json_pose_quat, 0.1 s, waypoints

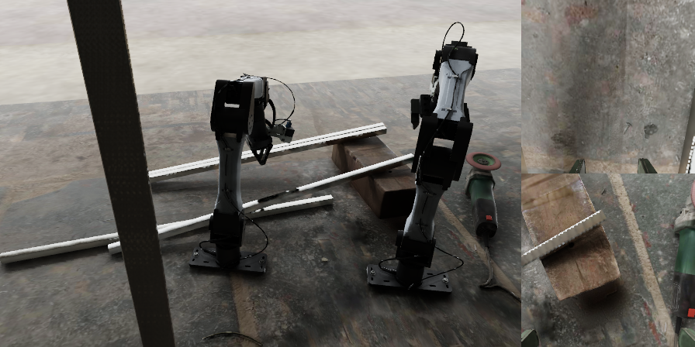R 272 -278 306, 47 -2 -88, -1 -100 2, 92. L 349 196 121, 1 -11 -99, -91 -41 3, 36. Camera -855 15 836, 84 13 -53, 15 -99 0
{"right": {"position": [0.272, -0.278, 0.306], "rotation": [0.009, 0.971, -0.004, 0.240], "gripper": 0.092}, "left": {"position": [0.349, 0.196, 0.121], "rotation": [0.043, 0.839, -0.541, 0.036], "gripper": 0.036}}

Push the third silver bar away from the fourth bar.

{"left": {"position": [0.385, 0.217, 0.130], "rotation": [0.037, 0.827, -0.559, 0.047]}}
